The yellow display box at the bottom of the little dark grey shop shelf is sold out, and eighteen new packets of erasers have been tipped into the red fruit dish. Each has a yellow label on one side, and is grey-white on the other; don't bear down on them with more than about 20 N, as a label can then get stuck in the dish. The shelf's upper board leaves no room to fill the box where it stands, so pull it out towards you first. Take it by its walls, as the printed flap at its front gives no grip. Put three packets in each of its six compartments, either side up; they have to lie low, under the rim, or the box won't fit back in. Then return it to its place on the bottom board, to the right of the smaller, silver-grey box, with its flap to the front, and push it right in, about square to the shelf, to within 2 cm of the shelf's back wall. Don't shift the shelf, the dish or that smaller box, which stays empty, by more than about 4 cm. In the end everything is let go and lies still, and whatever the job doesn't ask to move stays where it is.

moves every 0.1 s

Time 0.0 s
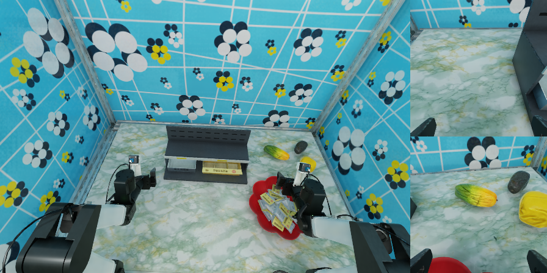C548 R596677359510535593599503488094 L440680365502541591600500498093

R495496499498497497460
R490491497496494495460
R478480495492487489468
R467467494490480484488
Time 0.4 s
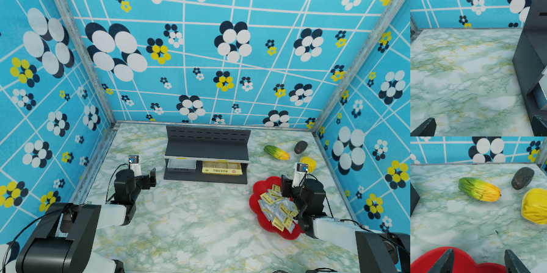C548 R592675357507541591600497494047 L440680365502541591600500498093

R452462496485472478493
R444468493479467473500
R436486492473464468500
R434499491470463465500
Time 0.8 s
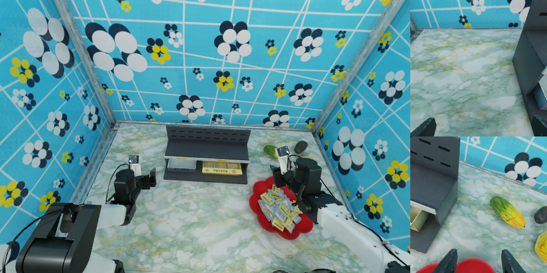C548 R573659360488552585593475528043 L440680365502541591600500498093

R434514494469463463500
R436522497468463462500
R438524499470463461500
R441520501472463461500
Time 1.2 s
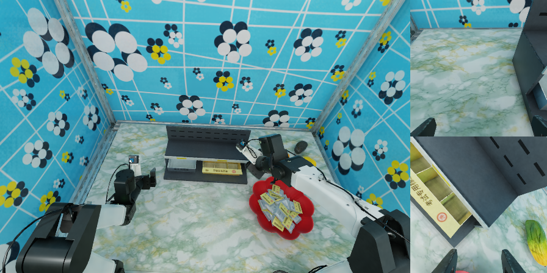C548 R548662365481578559561463570043 L440680365502541591600500498093

R446516500474465463500
R453514497475467465500
R465515492477472468500
R475515488479475471500
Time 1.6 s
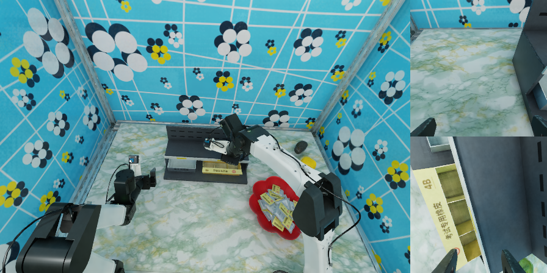C548 R526665373488592538524465591043 L440680365502541591600500498093

R490520483482482476500
R499523482485487480500
R509525480488492485500
R510521485491495489500
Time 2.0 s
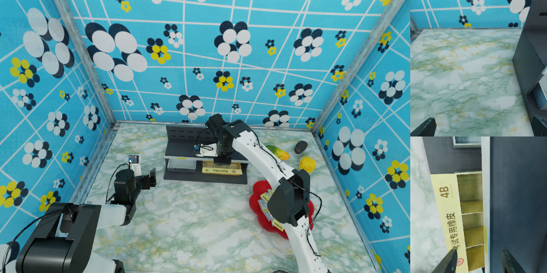C548 R522671371497596527508474596043 L440680365502541591600500498093

R509513488494497492500
R508510490496498494500
R508510490496498494500
R507509491496498494500
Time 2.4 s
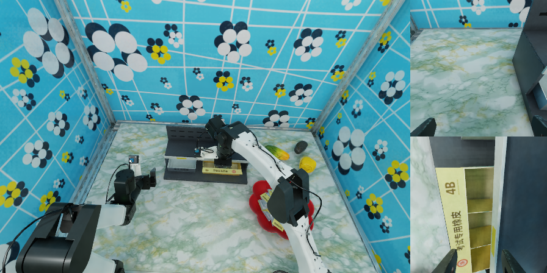C548 R523674370499597524506476597043 L440680365502541591600500498093

R505502494498499496500
R504501494498499496500
R504501494498499497500
R503501495498499497500
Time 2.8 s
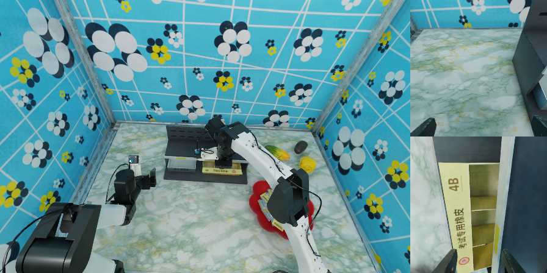C548 R524674369501597523505477597043 L440680365502541591600500498093

R502500497
hold
hold
R499502501
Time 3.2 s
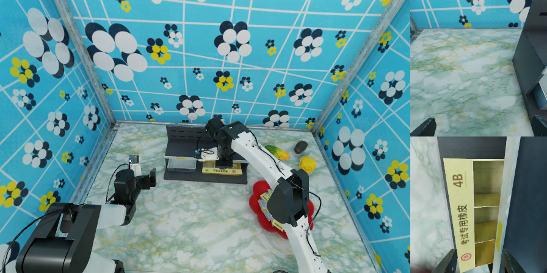C548 R524673368502597522504478597043 L440680365502541591600500498093

R499502501
hold
hold
hold
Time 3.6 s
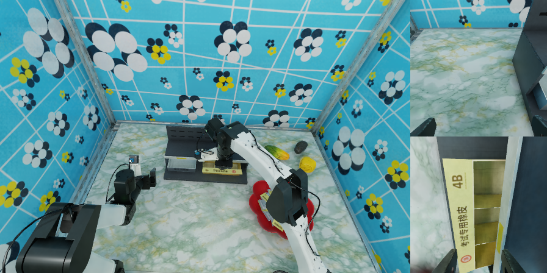C548 R524674369502598522504478597043 L440680365502541591600500498093

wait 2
R501502498
R502504497
R502504497
R501499498
R499493500503500503500
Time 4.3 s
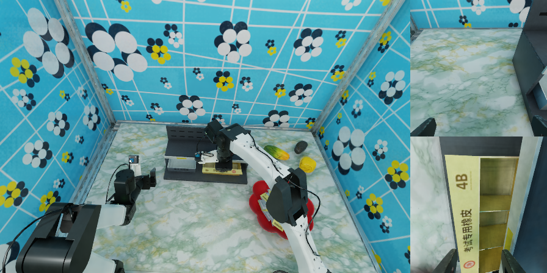C548 R524677368504598520503480598043 L440680365502541591600500498093

R499492500503500503500
R500498499503500502500
R499499500503500503500
R499506501503500503500
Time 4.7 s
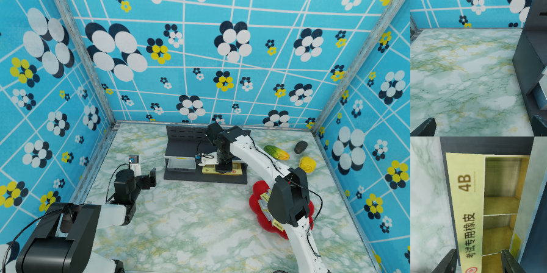C548 R525680367504598520503480598043 L440680365502541591600500498093

R498511502503500503500
R498514502503500502500
R497514503503500503500
R497509504504500503500
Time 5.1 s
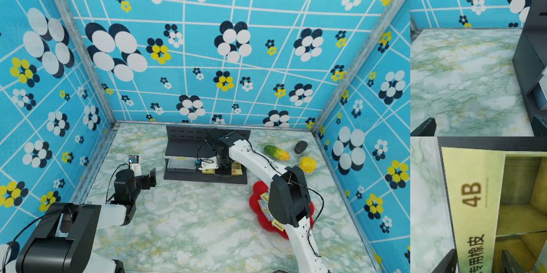C548 R525688367504598519503481598043 L440680365502541591600500498093

R497507503504500503500
R497501503504500503500
R498495503503500503500
R498491494503500503500
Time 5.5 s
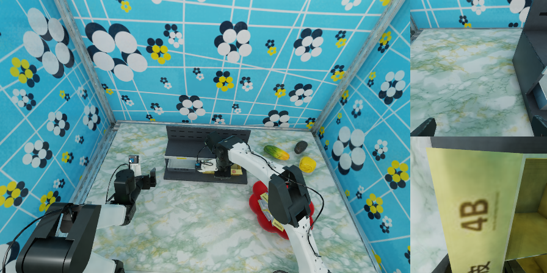C548 R525691367503598520503480598043 L440680365502541591600500498093

R499490484503500502500
R499490474502501502500
R497488471503501503500
R498489471503502503500
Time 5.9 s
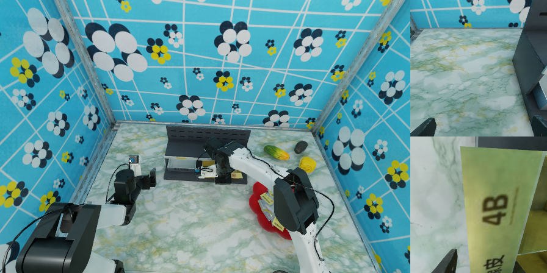C548 R524691358503598520501480598043 L440680365502541591600500498093

R499491472503503503500
R500492479503503503500
R500493485503503502500
R500494489503503502500
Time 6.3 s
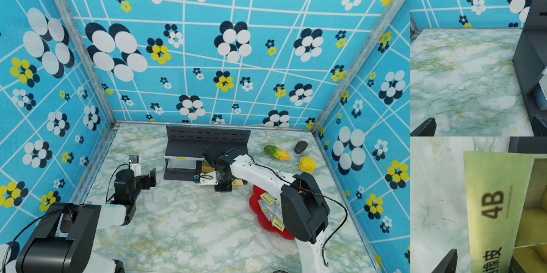C548 R524690351502598521501479598043 L440680365502541591600500498093

R501495489502503502500
R502495491502503502500
R502495495501503501500
R502495498501502501500
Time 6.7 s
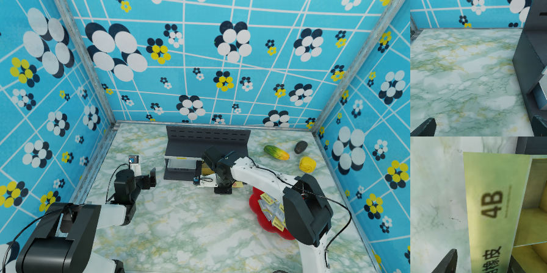C548 R523689349502598522502478598043 L440680365502541591600500498093

R502496499
R502490501
R502485503
R502474503
R501464504501502502500
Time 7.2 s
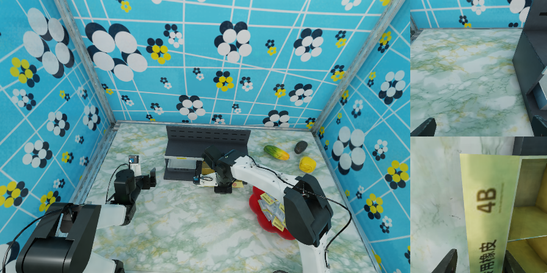C548 R523687349502598522502478598043 L440680365502541591600500498093

R502465511498501506472
R504471516494501509472
R506481524489499514485
R506492530485498517500
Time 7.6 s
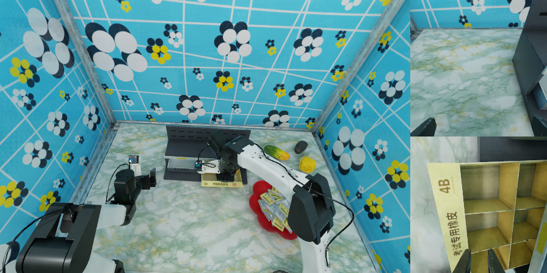C548 R523675357492597522506479598016 L440680365502541591600500498093

R504505528481496518500
R500513522479494518500
R497515512481493516500
R495514505485493513500
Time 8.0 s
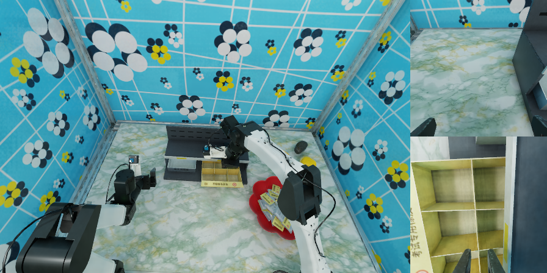C548 R526677369477597509507492599016 L440680365502541591600500498093

R495514498489495509500
R495516496491496507500
R496513495493497505500
R497511497495498504500
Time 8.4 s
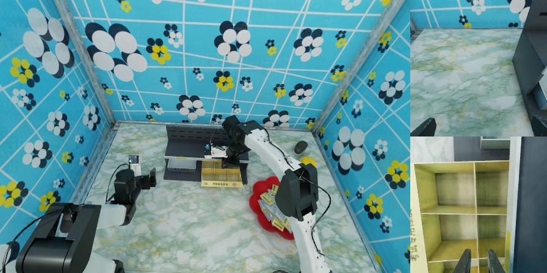C548 R525679369472596504504497600016 L440680365502541591600500498093

R497510497495498503500
R498509497495499503500
R498509497496499502500
R498509498496499502500
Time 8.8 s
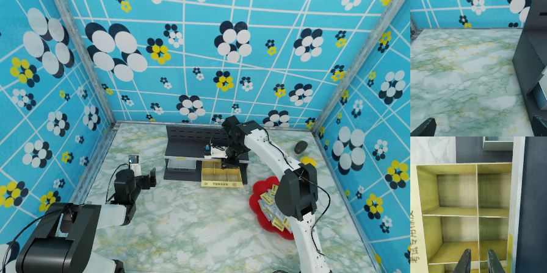C548 R524679368471596503504498600016 L440680365502541591600500498093

R499508498496499502500
R500506499497500501500
hold
R501497501
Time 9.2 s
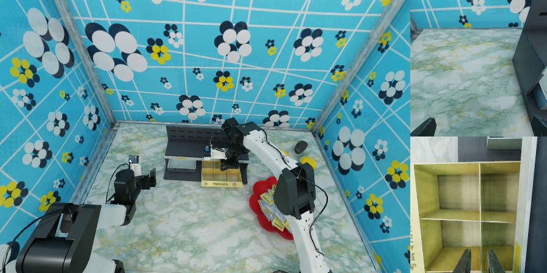C548 R524682368470595500503501600016 L440680365502541591600500498093

R500496501
R500497501
R500498500
hold
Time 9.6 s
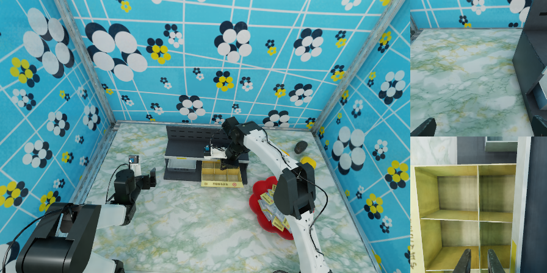C548 R524681368470595500503501600016 L440680365502541591600500498093

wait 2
R500503500500499500500
R499507500500498500500
R499512500
R499516500
R499520499
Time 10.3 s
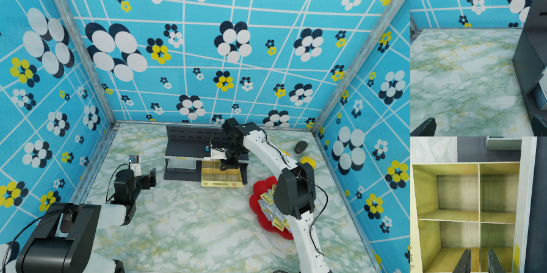C548 R524683368470595500502501600016 L440680365502541591600500498093

R499519500
R499515501500499500492
R498509502501499500492
R498507501
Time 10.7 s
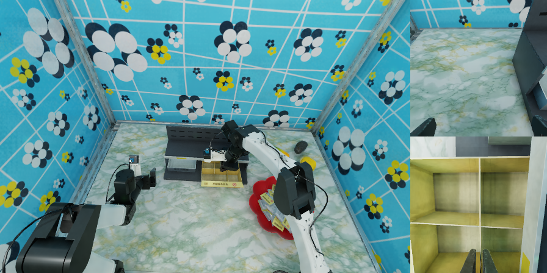C548 R524685368470595499502501600006 L440680365502541591600500498093

R499507500
R500507499
R500506499
R500504499
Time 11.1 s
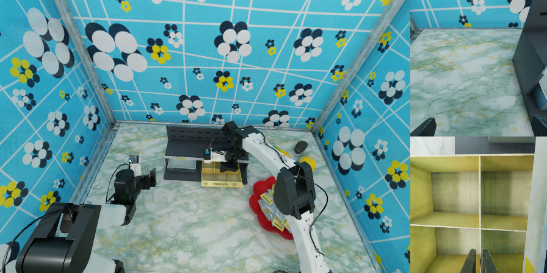C548 R524687368470595499502501600006 L440680365502541591600500498093

hold
hold
hold
hold
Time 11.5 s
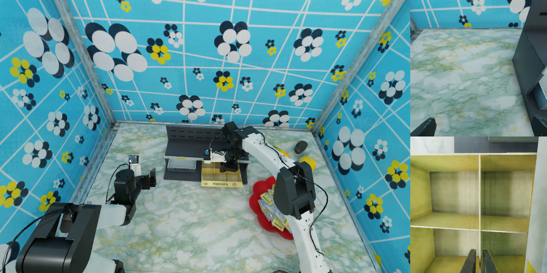C548 R524687368470595499502501600006 L440680365502541591600500498093

R500499500500500500494
R500499500500500500495
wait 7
R500496498
R500493496
R500493486500501500499
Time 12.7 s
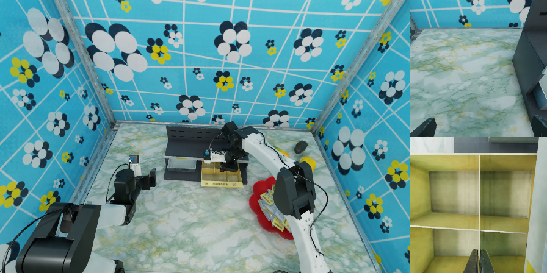C548 R524687368470595500501501600002 L440680365502541591600500498093

R500493477500502500499
R501494467
R497494464500503500499
R496494466
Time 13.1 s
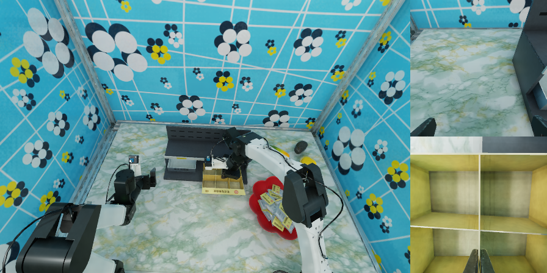C548 R525687358470595498503503600002 L440680365502541591600500498093

R495494469502502501499
R497494469502502501499
R497494469503502501499
R497495467503502501499
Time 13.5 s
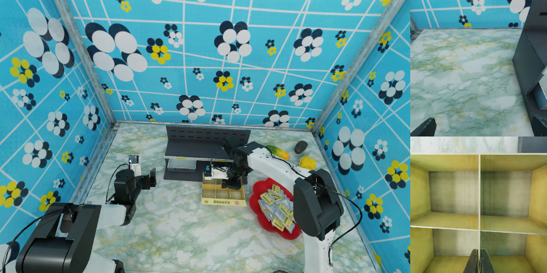C548 R525687346470595498503503600002 L440680365502541591600500498093

R496495468503501501499
R497495474503501500499
R496494484504502501499
R496492495505502502499
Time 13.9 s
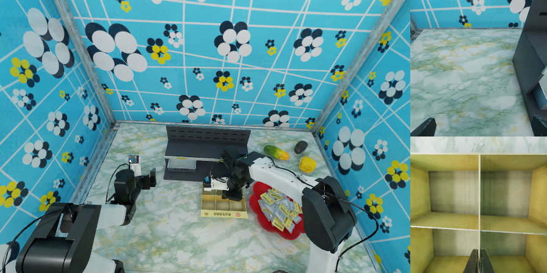C548 R524688336471596496503505600002 L440680365502541591600500498093

R497492501505502502499
R497496504505501501499
R497501504504501501499
R498504503504501501499
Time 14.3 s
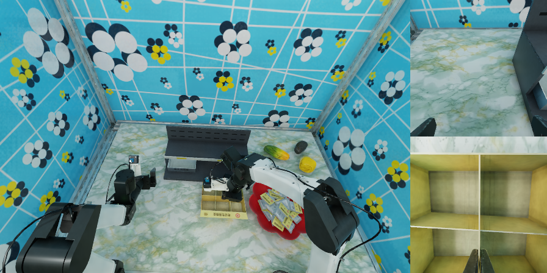C548 R524688336471596497504504600002 L440680365502541591600500498093

R498506503504501501499
R497507503504501501499
R497506504504501501499
R496503505503500501499
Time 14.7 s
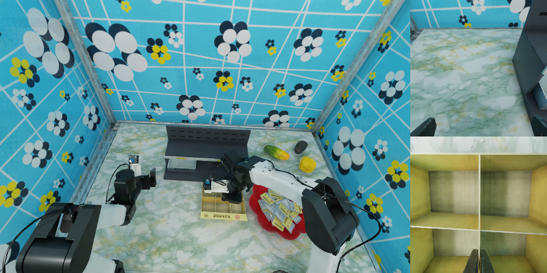C548 R524691336470595498504504600002 L440680365502541591600500498093

R497501504503500500499
R497501504
R497501504
R497501504
R497501504
